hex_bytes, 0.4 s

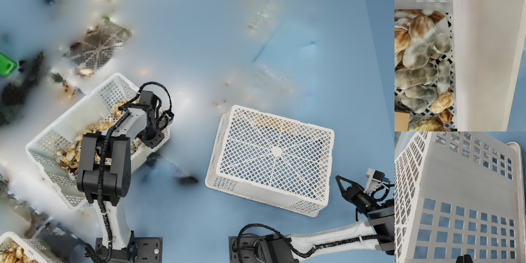R 539 925 171, -37 43 82, 68 73 -7, 0. L -162 900 309, 0 100 0, 73 0 -68, 13. Camera 1059, 1 93 36, 100 -1 0

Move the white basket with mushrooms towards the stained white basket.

800800800800800800FFF6EAA9184F7A97C8988FFF
